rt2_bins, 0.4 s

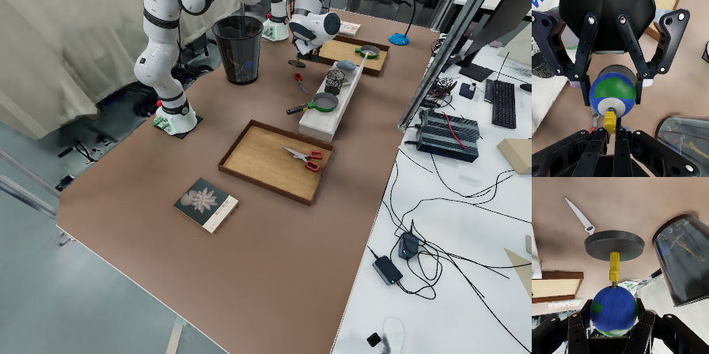R 398 1 267, -53 60 -60, -83 -50 23, 64. L 374 37 262, -7 -35 -93, -84 -49 25, 9. Camera 839 -1129 866, -29 49 -82, 87 49 -1

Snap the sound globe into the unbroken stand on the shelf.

0 128 129 127 128 128 128 185 128 128 128 128 128 128 78
